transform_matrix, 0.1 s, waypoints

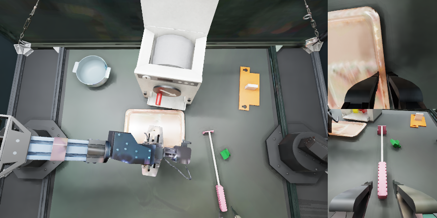R -192 -192 50, 85 13 -51, 15 -99 0, 33. L 3 47 23, 6 1 -100, -99 13 -6, 10. Camera -5 0 703, 22 2 -98, 1 -100 -1
right matrix: 0.503 0.153 0.851 -0.192 0.079 -0.988 0.131 -0.192 0.861 0.001 -0.509 0.050; gripper: 0.033
left matrix: -0.127 -0.990 0.062 0.003 -0.992 0.128 0.006 0.047 -0.014 -0.061 -0.998 0.023; gripper: 0.010

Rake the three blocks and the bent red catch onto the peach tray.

right matrix: 0.510 0.155 0.846 -0.191 0.089 -0.988 0.127 -0.192 0.856 0.010 -0.517 0.051; gripper: 0.034
left matrix: -0.166 -0.984 0.061 -0.006 -0.986 0.166 -0.008 0.037 -0.002 -0.061 -0.998 0.024; gripper: 0.000
